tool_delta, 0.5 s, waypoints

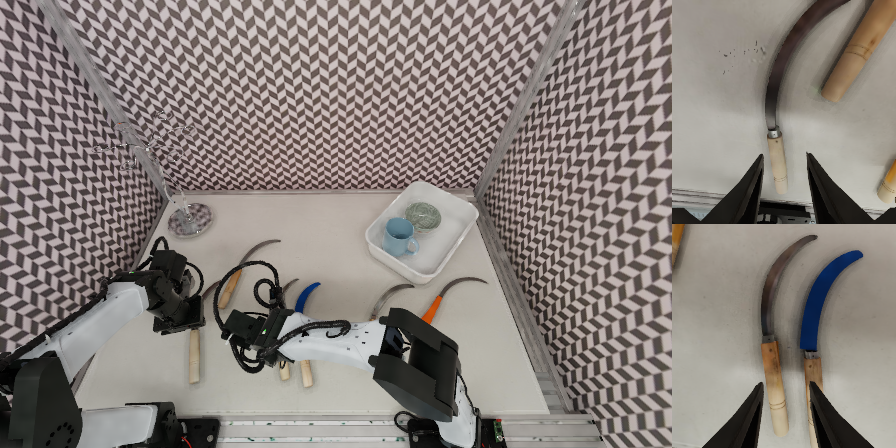R -134 737 241, -8 92 39, 98 1 18, 44. L -369 737 274, -1 100 8, 98 -1 22, 45. Camera 798, -1 78 63, 100 1 0

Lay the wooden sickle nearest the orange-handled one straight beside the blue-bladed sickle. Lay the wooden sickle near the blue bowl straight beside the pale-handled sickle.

R475680490485484537501 L622578511495516542501
